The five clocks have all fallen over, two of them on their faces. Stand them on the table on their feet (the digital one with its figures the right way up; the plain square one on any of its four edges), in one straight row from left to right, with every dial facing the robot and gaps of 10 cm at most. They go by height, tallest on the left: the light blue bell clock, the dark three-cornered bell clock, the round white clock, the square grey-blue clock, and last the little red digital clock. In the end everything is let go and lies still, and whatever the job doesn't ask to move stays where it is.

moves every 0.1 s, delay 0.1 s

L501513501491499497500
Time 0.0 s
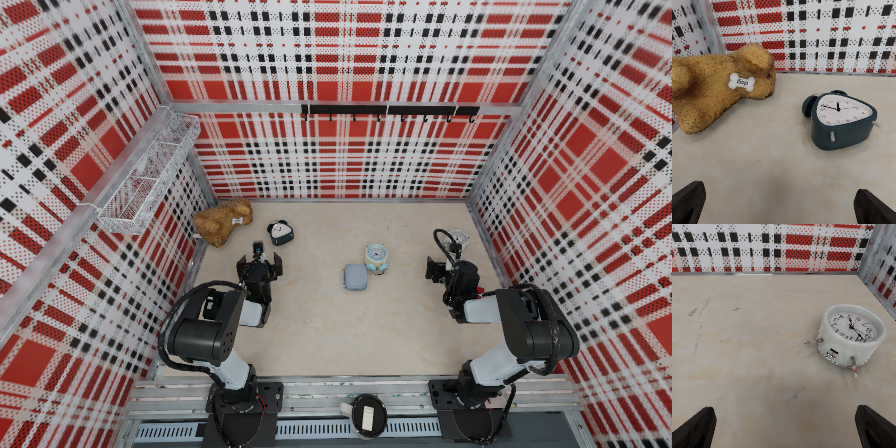C550 R598706379507536593600497494093 L439700377476525594597512522092

L502526502483498494500
L505523513478496491500
L508512522478495488500
L510506527478493487500
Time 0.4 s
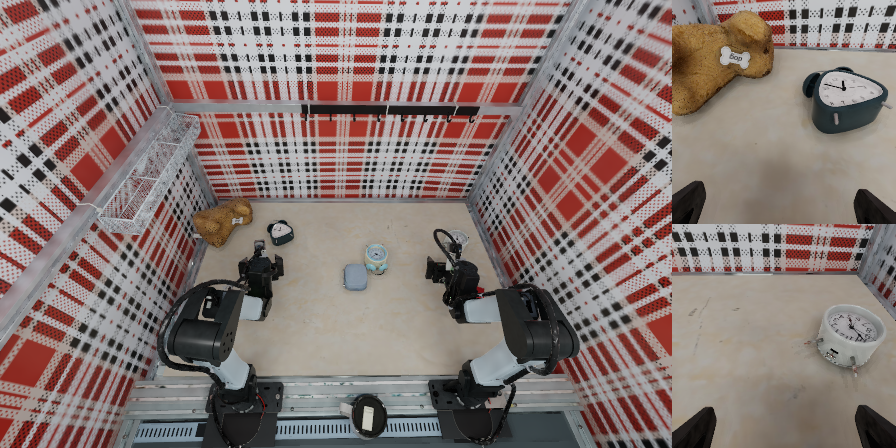C550 R598706379507536593600497494093 L440705382475541588597510523092

L511510525475492486500
L511519522471491486500
L510524519468490487500
L510523517468488488500
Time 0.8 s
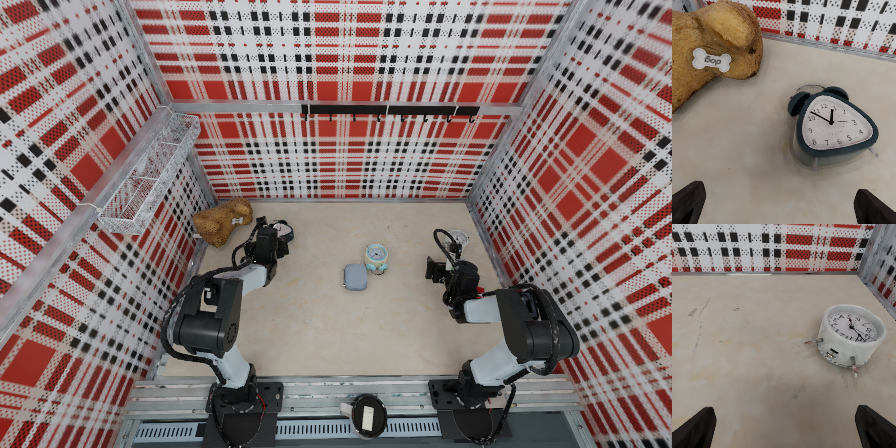C550 R598706379507536593600497494093 L443702395476559577596501529092

L510519516469488489500
L510516515471487490500
L509514513472487492500
L509513512476488494500
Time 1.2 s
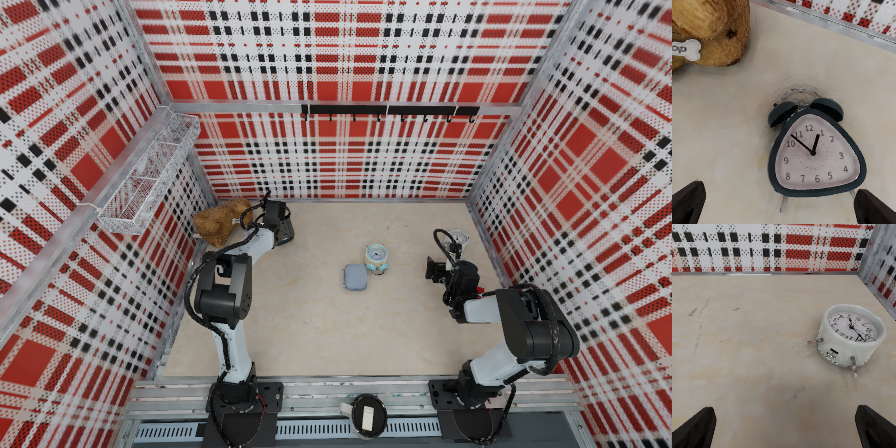C550 R598706379507536593600497494093 L446702408476576560592498539092

L508512511479490495500
L507511506483492496500
L505509503486493497500
L503509498489495499500
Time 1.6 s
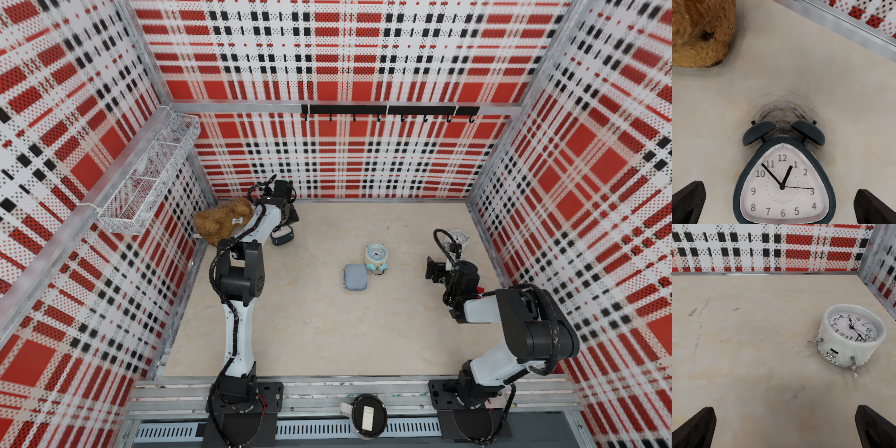C550 R598706379507536593600497494093 L448702417476584549589499546092

L503508497492496499500
L502509494493498500500
L502508494494498500500
L502507494496499500500
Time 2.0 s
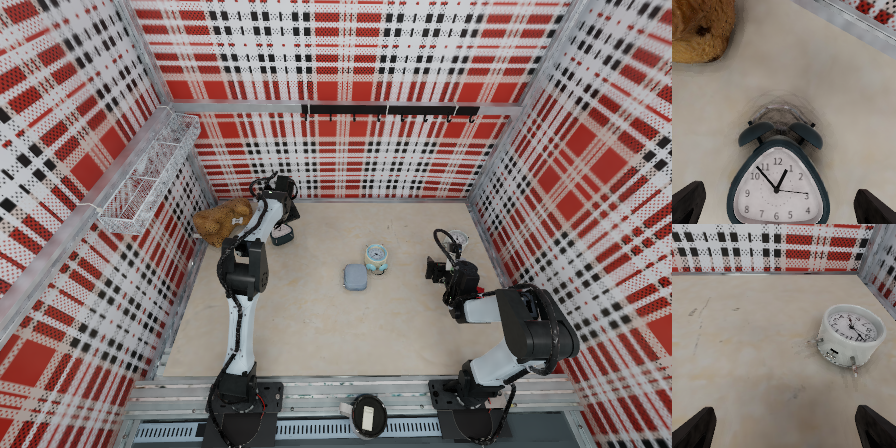C550 R598706379507536593600497494093 L448703417475586545588500548092

L502506495497499500500
L502505496497499500500
L502505496497499500500
L502505496
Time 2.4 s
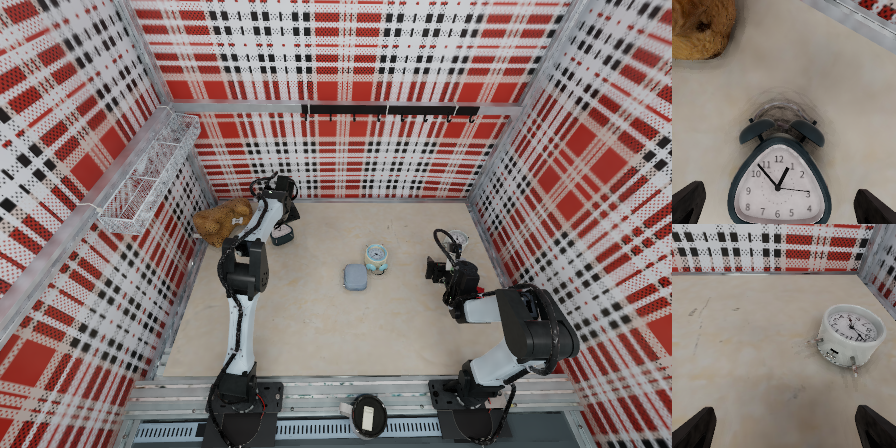C550 R598706379507536593600497494093 L449703417475587543587501549092

L501504498
hold
hold
hold
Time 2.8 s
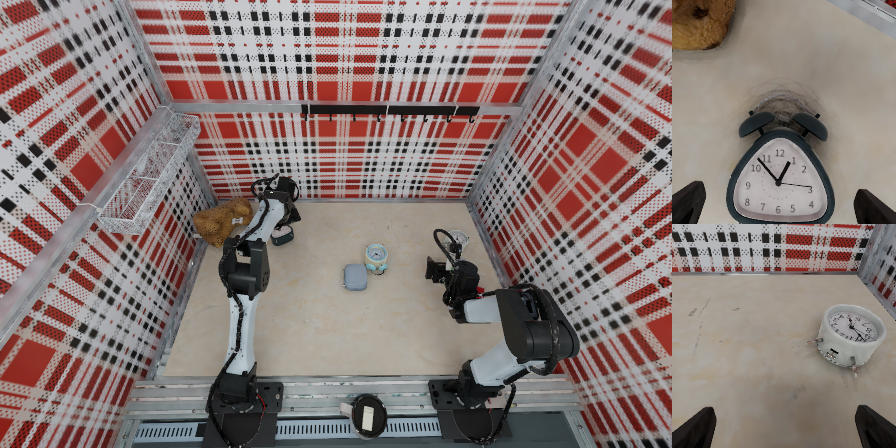C550 R598706379507536593600497494093 L449704416475587542587501549092

L499498501
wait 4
L499503504501500500500
L498507507502500500500
L496517510
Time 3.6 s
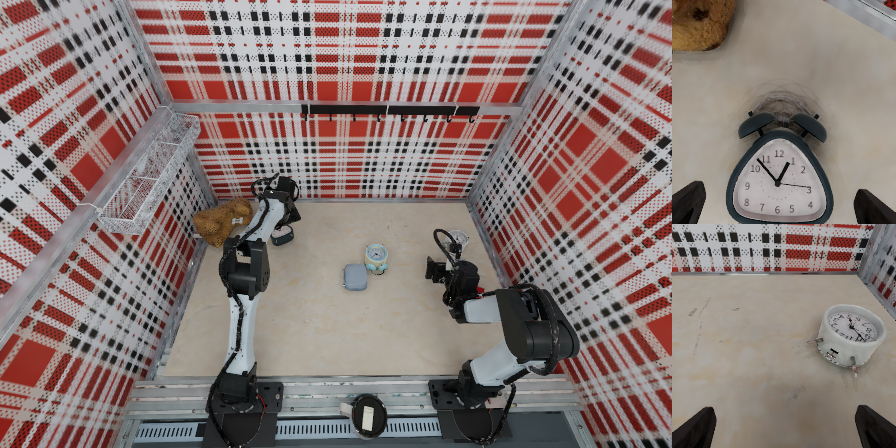C550 R598706379507536593600497494093 L449705416475587542587501549092

L495525512
L494532511
L492538509499500501500
L491534507
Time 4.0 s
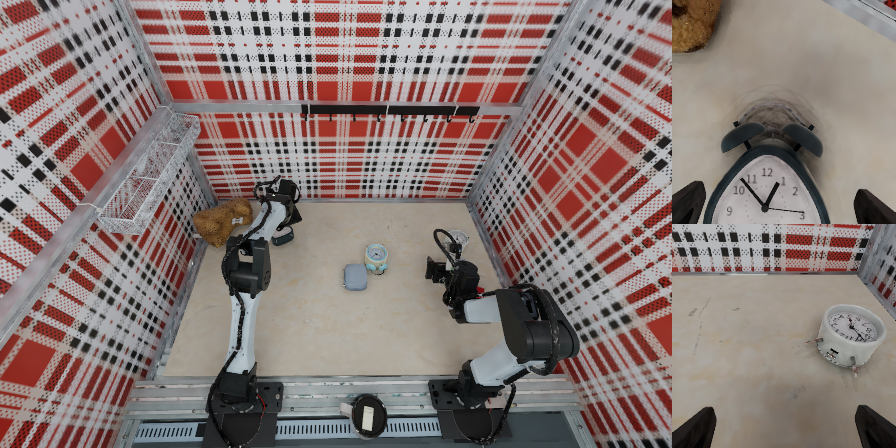C550 R598706379507536593600497494093 L449713420475587543587501549092

L490528506
L493519504
L495514503499501500500
L497511501
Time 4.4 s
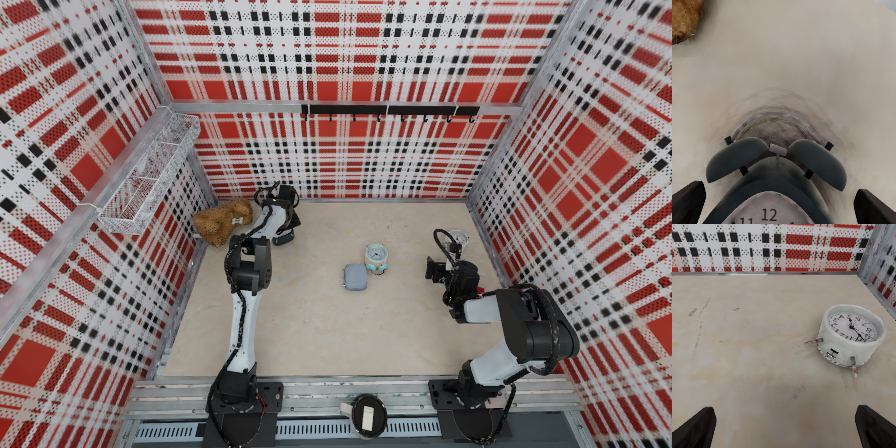C550 R598706379507536593600497494093 L447718421474587542587501550092

L497509500
L498506501
L498502502
L497502502
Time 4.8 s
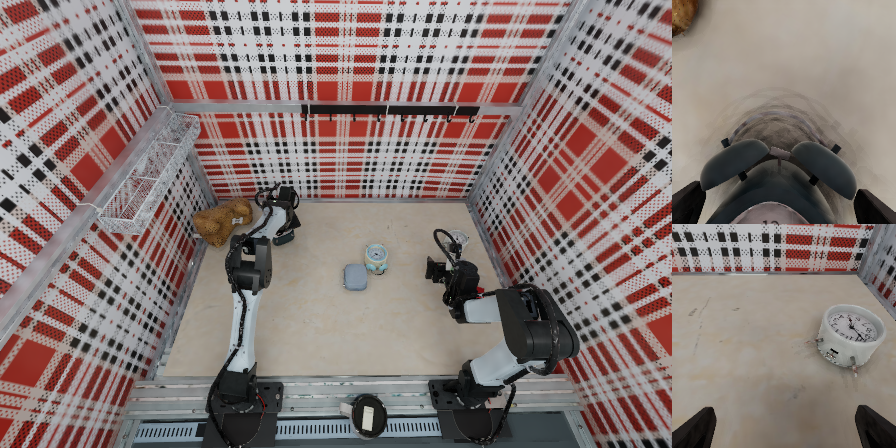C550 R598706379507536593600497494093 L447719421474587541587502550092

L498502501
L498502502500501499460
L498502501500500500460
L498501501500500500460
L498501501501500500460
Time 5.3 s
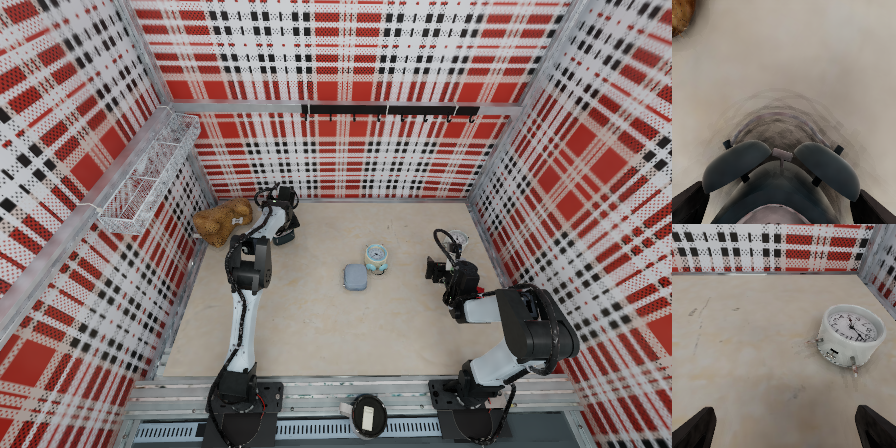C550 R598706379507536593600497494093 L447719421475587541587502549088

L499501501501500500460
L499501501
hold
L499502499
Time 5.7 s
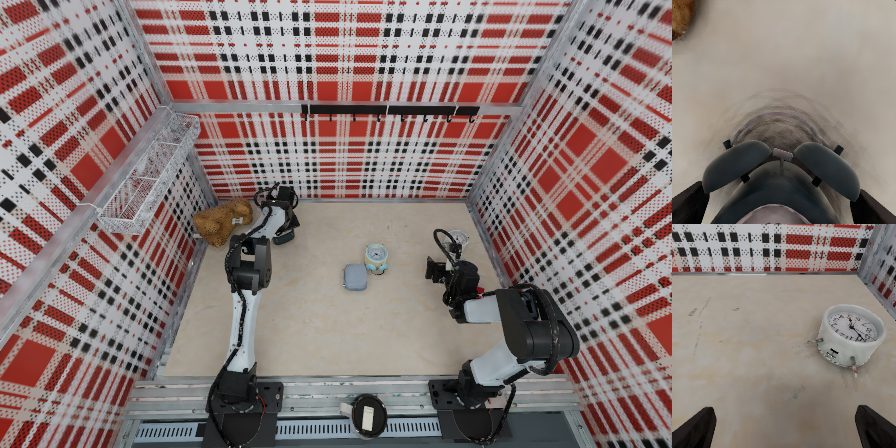C550 R598706379507536593600497494093 L447719421475587542587501549088

L499502499
L500502499
L499502498
L499502498
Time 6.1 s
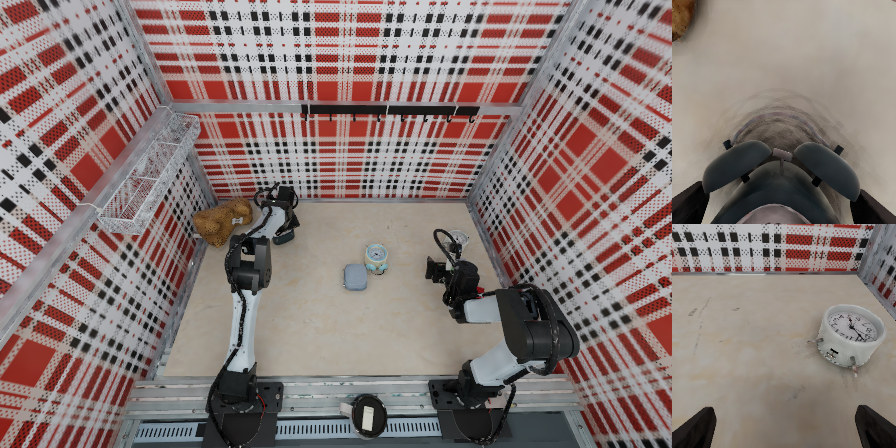C550 R598706379507536593600497494093 L447719422475587542587502549088

L499502498
L499494496499498500490
L499487495
L503469481501497499490
L507452467502497499490
L513448443502496499490
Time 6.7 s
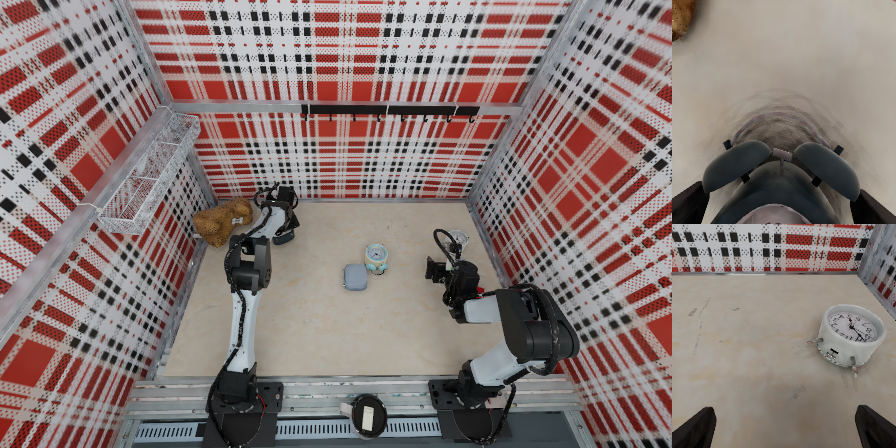C550 R598706379507536593600497494093 L446719418475588540587502550088

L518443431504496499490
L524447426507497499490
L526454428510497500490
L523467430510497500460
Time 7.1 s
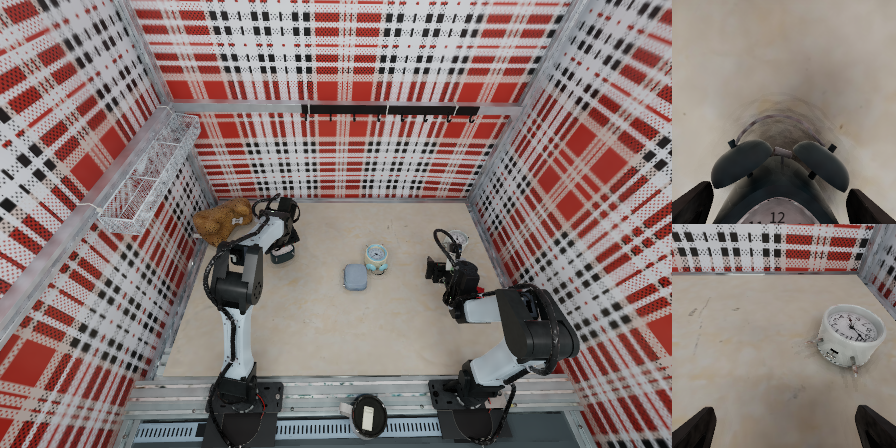C550 R598706379507536593600497494093 L453709389475589539587502550048

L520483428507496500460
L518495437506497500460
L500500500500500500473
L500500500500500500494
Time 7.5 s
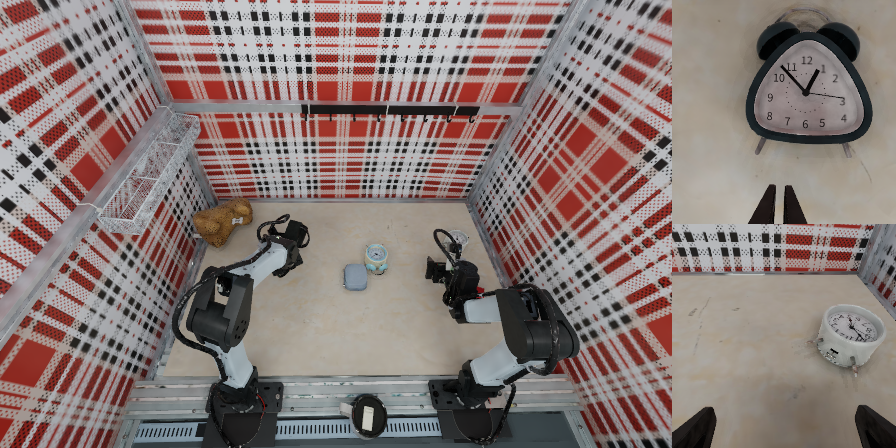C550 R598706379507536593600497494093 L459710371476589539587503549000

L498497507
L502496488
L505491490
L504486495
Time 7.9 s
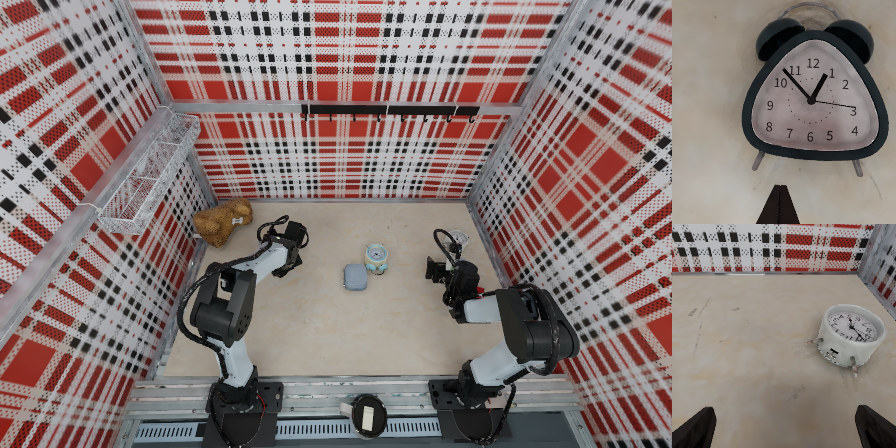C550 R598706379507536593600497494093 L457713374475589538586503551000

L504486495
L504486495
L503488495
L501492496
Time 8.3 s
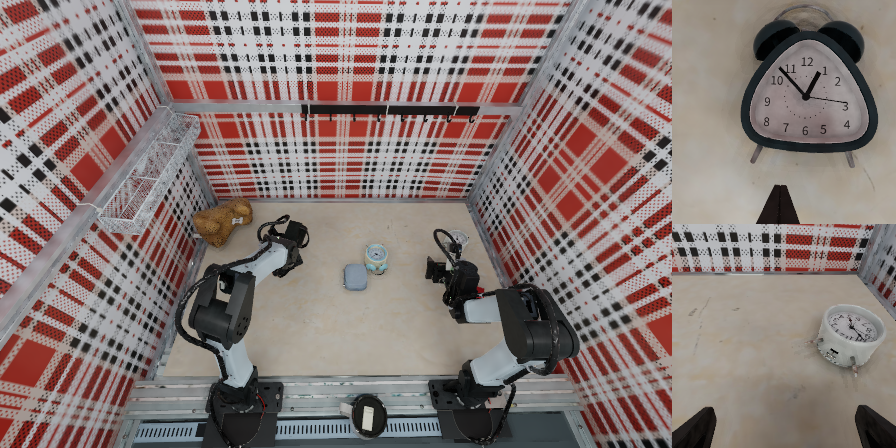C550 R598706379507536593600497494093 L458710374476589540587502549000

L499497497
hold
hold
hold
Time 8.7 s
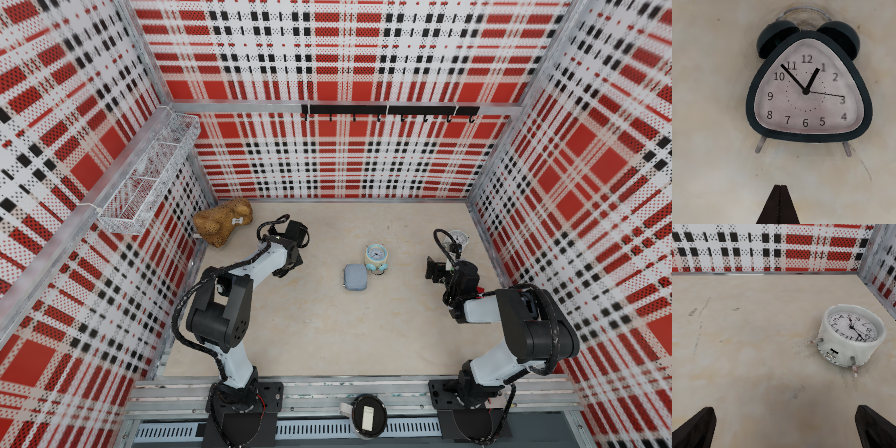C550 R598706379507536593600497494093 L458709373476589539587502549000

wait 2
L499496494491502499526
L498493487481503497526
L496485501477503493540
L494486513475502491526
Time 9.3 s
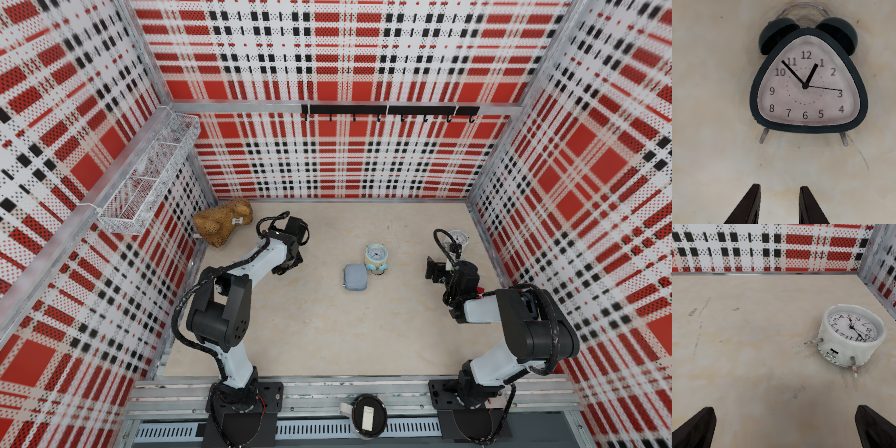C550 R598706379507536593600497494093 L458702375479593531588503548043

L490498519473501489540
L490507517471502488528
L492515515474502488529
L493518514476502488516
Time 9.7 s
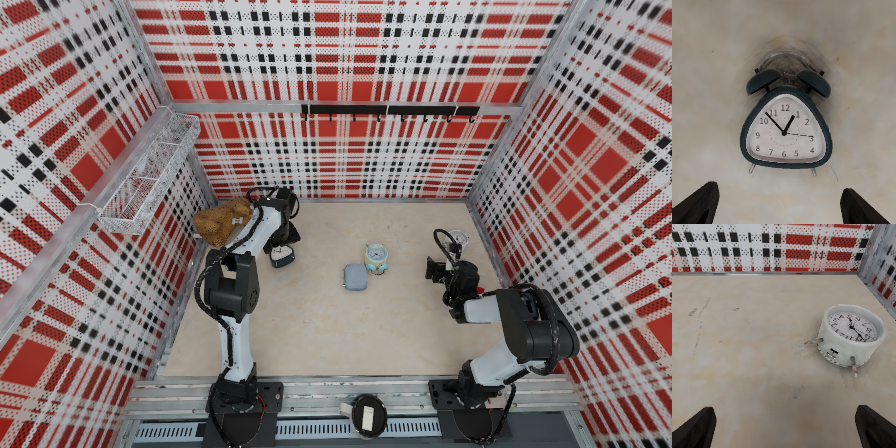C550 R598706379507536593600497494093 L454699388488598517587502549084

L495520509481501489508
L497519506484501490500
L498519499487501492500
L499517498490501494500
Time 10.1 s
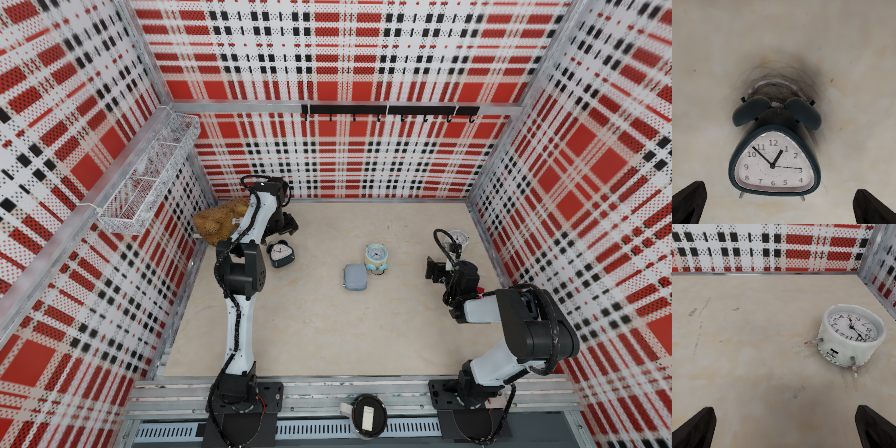C550 R598706379507536593600497494093 L452702395496600507587500550091

L500516494491501496500
L500514494493501497500
L500514495494501497500
L500514496494501497500
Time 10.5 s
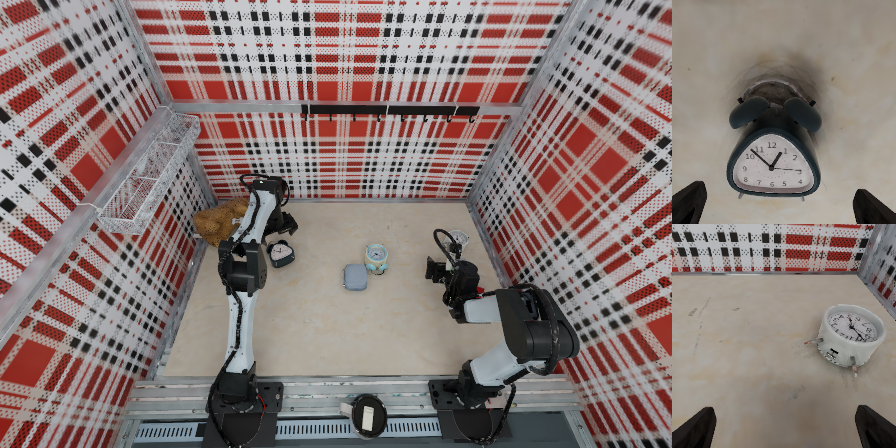C550 R598706379507536593600497494093 L452702394497600504587500549091

L499514496495501497500
L499514497495500498500
L499512497495500498500
L499510497496500499500
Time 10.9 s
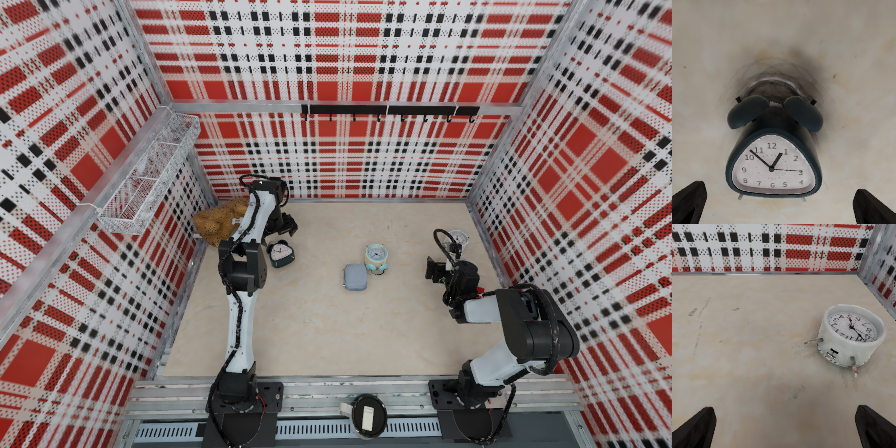C550 R598706379507536593600497494093 L452705394499600501587501549091

L500504499
hold
L500496501
L500497501
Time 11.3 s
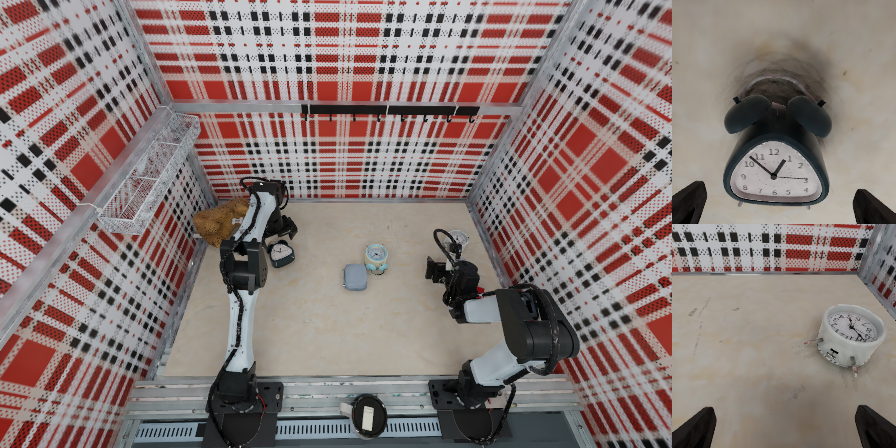C550 R598706379507536593600497494093 L452706393499600499587501549091

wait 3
L499500503503500500500
L498502507504500500500
L498509507505499500500
L497513506505499500500
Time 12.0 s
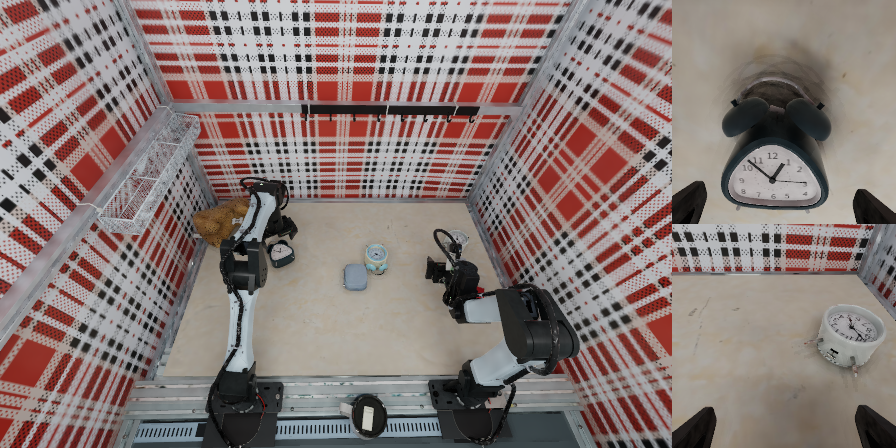C550 R598706379507536593600497494093 L452708394500600499587501549091

L498521501503499500500
L498521501504499500500
L499514503505499500500
L499508505506499500500
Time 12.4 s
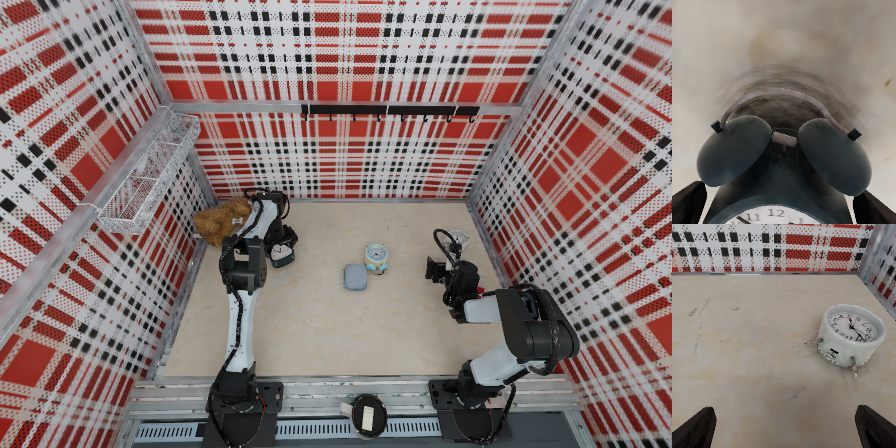C550 R598706379507536593600497494093 L452720391499600494587504549091

L499499507507499500500
L499496505506499500500
L499491504505499500500
L499489504505499500500
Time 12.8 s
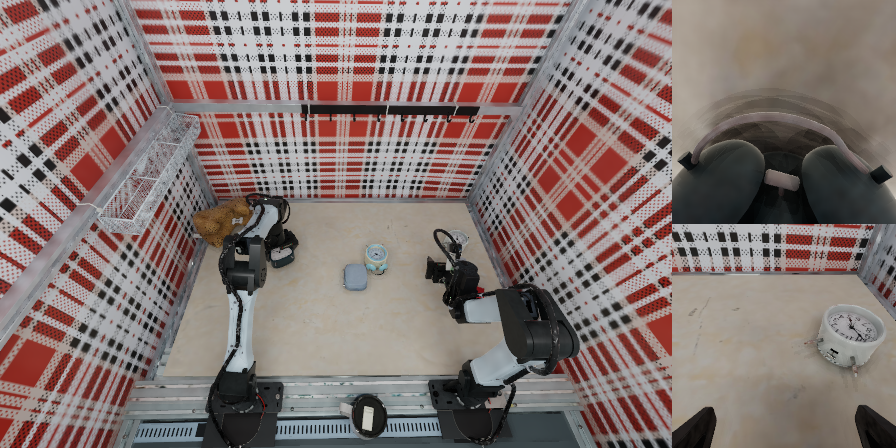C550 R598706379507536593600497494093 L452724391499600495587503549091

L499489503505499500500
L499489503504499500500
L499489502504499500500
L499489502504499500500
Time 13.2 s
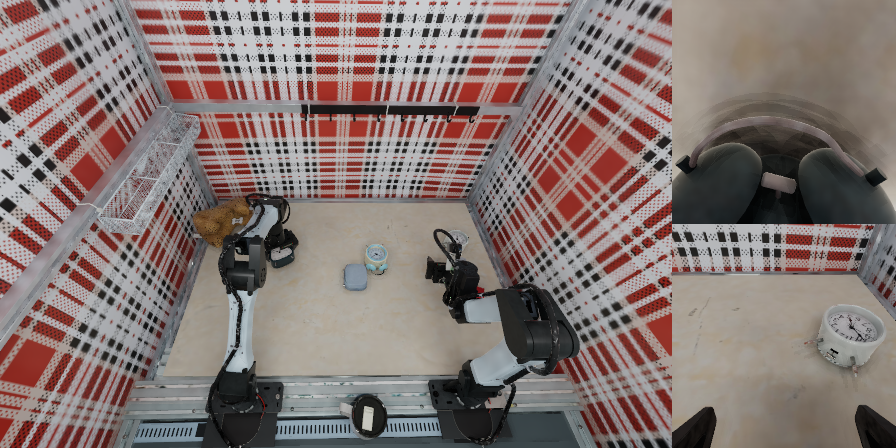C550 R598706379507536593600497494093 L452724392499600496587502549091

L499489502504499500460
L499491502503499500460
L499495502502499500460
L499496501501499500460
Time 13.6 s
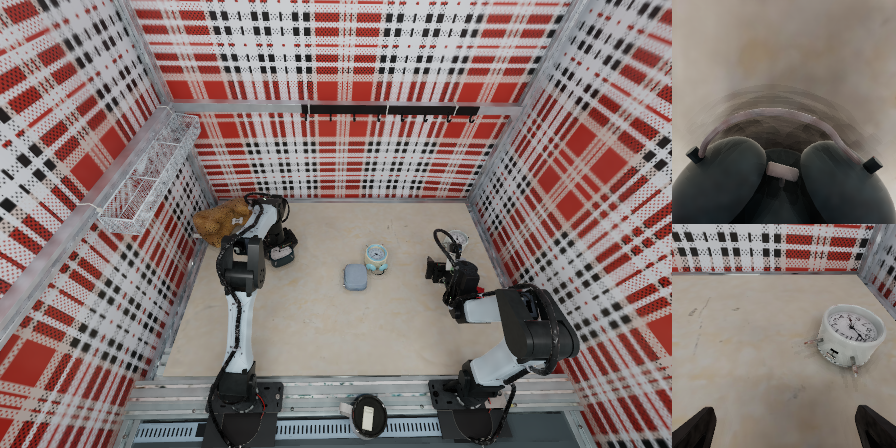C550 R598706379507536593600497494093 L451722392500600499587501549088

L500496500501500500460
L500496500
L500497500
hold
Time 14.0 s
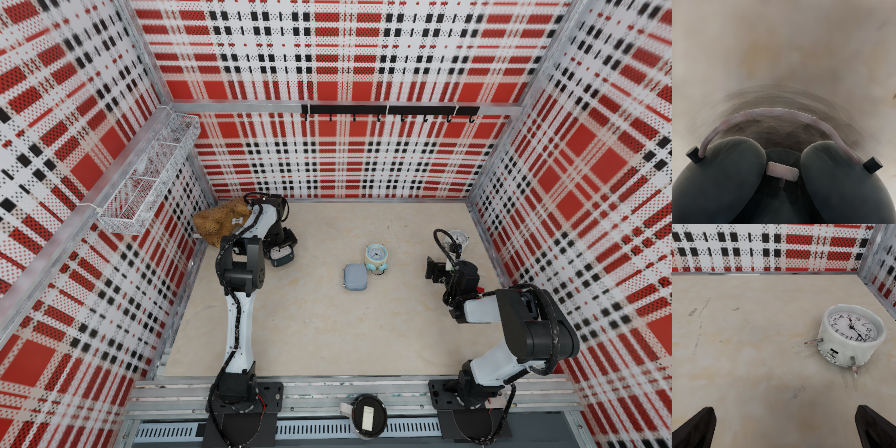C550 R598706379507536593600497494093 L451721392500600500587500549088

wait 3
L501498498
L502494497501499500490
L504489485
L507484475
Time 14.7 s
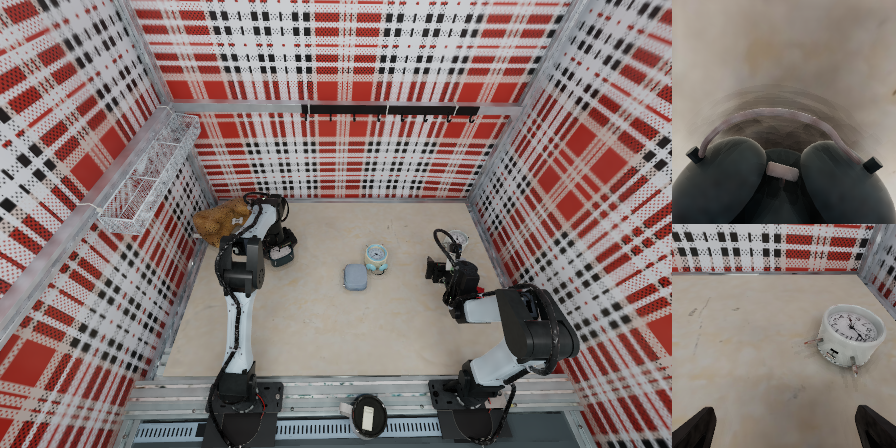C550 R598706379507536593600497494093 L451720390500600499587501550088

L509484466
L510487465503500500490
L513495464503501500490
L513501464
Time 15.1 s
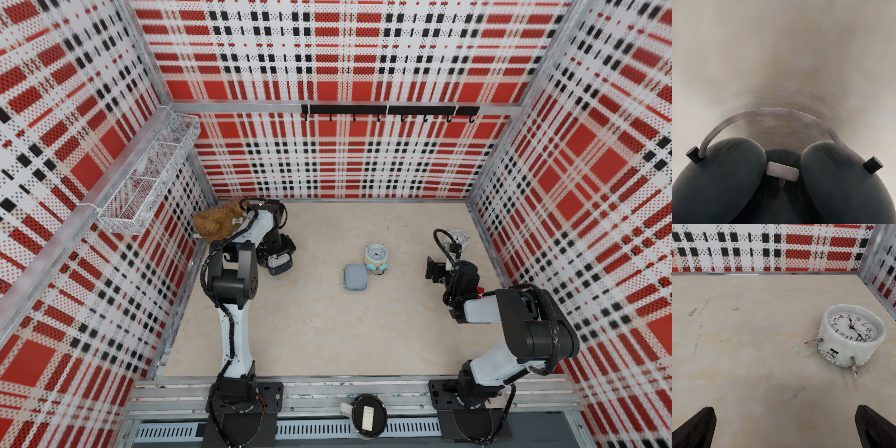C550 R598706379507536593600497494093 L452715376500600500586501551088

L512507467
L511509470
L509513477502501500490
L508515482
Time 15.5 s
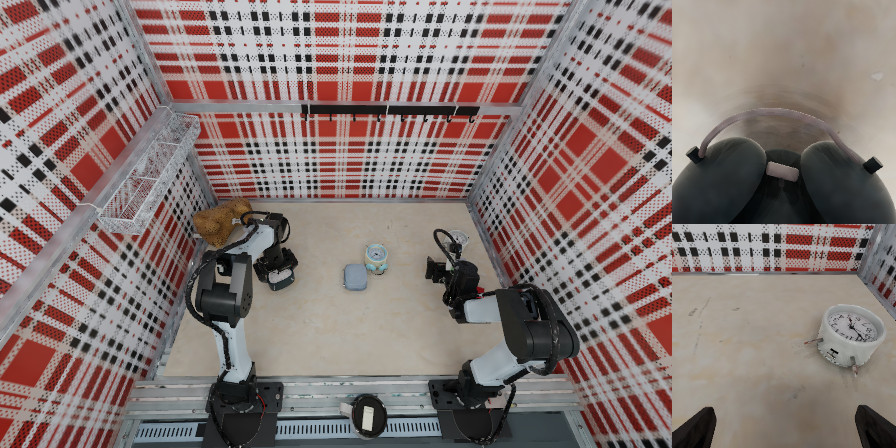C550 R598706379507536593600497494093 L455717363500600499587501550088

L506515490501501500490
L505513494
L505509499
L504507500
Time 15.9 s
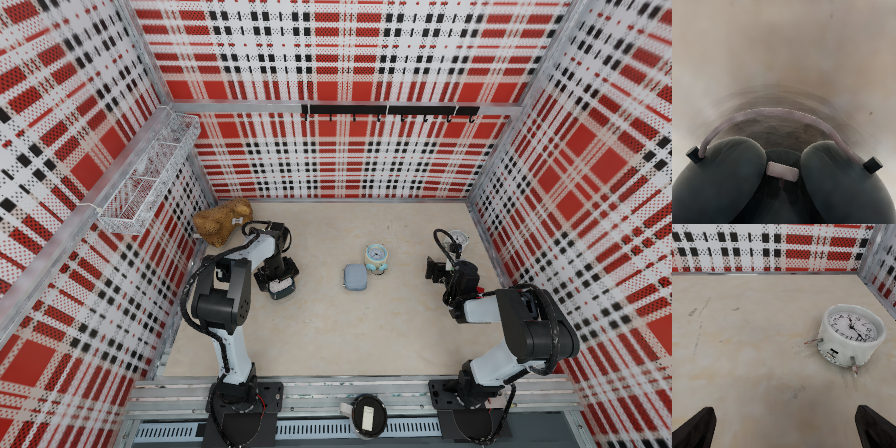C550 R598706379507536593600497494093 L456721359500600500587500550088

L504505501
L504503501
L503503501
L503503500
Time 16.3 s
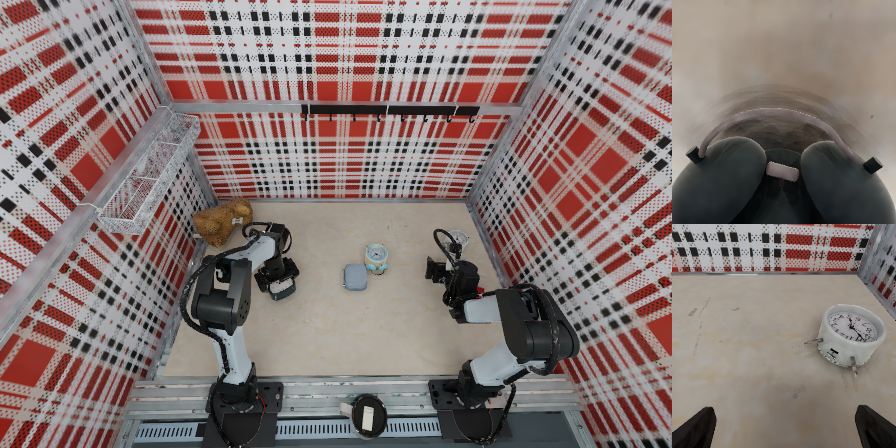C550 R598706379507536593600497494093 L456721360500600501587500550088

L503503499
L503503499
L502502499
L500503499
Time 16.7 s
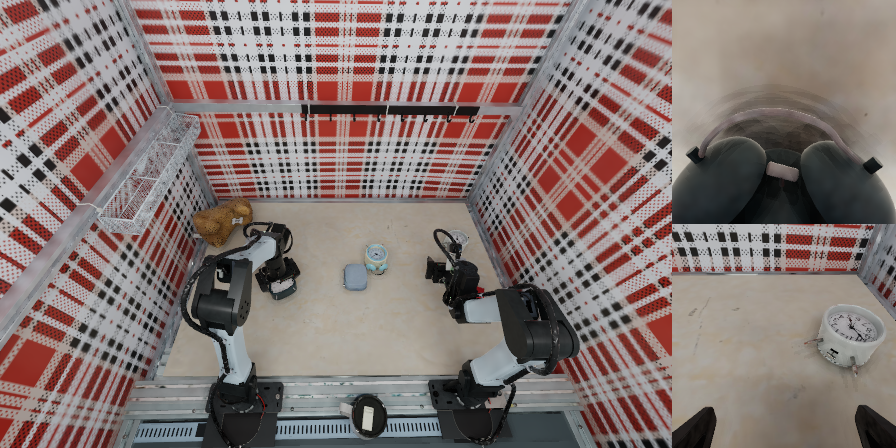C550 R598706379507536593600497494093 L457721360500600501587499549088

L499502499
L500502499
L499502499
L499502499
L499502499
L500502499
L500502499
L500502499
L500502499
L500502499
L500502499
L500502499
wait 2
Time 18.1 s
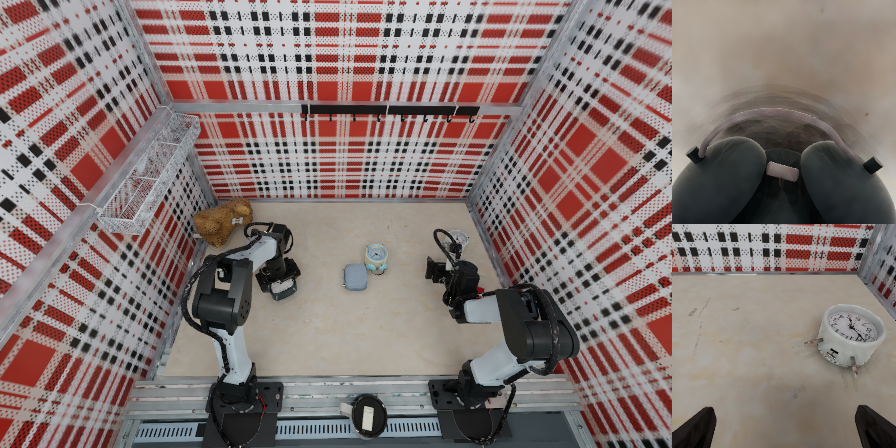C550 R598706379507536593600497494093 L457722360500600501587500549088

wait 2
L500503500
L500505500
L500505500
L500504501
L500503501500500500514
